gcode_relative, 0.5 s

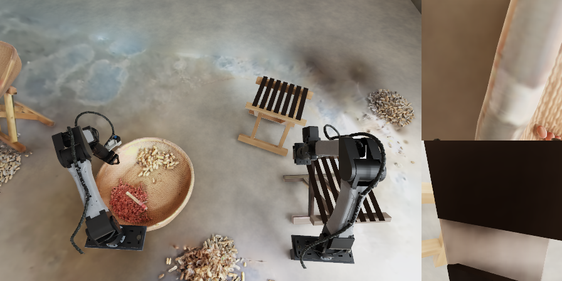R 419 -368 218, 34 1 -94, -94 -9 -34, 42. L 404 584 89, 5 -16 -99, -44 -89 12, 75. Camera -98 31 1202, 51 2 -86, 5 -100 1

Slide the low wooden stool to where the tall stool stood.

T1 G91 G1 X-15.2 Y37.5 Z-8.4 A-0.1 B1.7 C3.5 S0.0
T2 G91 G1 X0.0 Y0.0 Z0.0 A0.0 B0.0 C0.0 S74.8
